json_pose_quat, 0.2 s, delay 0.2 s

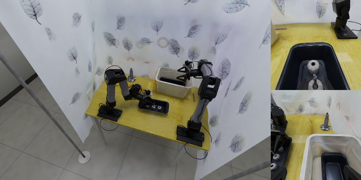R 365 -151 264, 0 94 -34, 100 0 2, 92. L 146 0 84, -1 -96 -26, -100 1 0, 24. Camera -570 -74 998, 65 21 -73, 31 -95 0
{"right": {"position": [0.365, -0.151, 0.264], "rotation": [0.403, -0.574, -0.583, -0.410], "gripper": 0.092}, "left": {"position": [0.146, 0.000, 0.084], "rotation": [0.431, 0.561, -0.563, 0.426], "gripper": 0.024}}

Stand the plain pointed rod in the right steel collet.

{"right": {"position": [0.363, -0.153, 0.273], "rotation": [0.375, -0.618, -0.543, -0.427]}, "left": {"position": [0.145, 0.014, 0.091], "rotation": [0.430, 0.566, -0.564, 0.420], "gripper": 0.025}}
